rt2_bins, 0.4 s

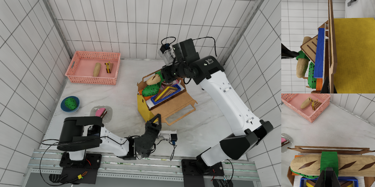R 335 -84 326, 55 40 -73, 58 -82 -1, 10. L 187 -72 182, 94 -35 -2, -3 -2 -100, 2. Camera -145 0 856, 56 3 -83, 5 -100 1

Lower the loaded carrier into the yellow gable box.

0 128 128 119 128 128 128 255 128 128 128 128 128 128 255
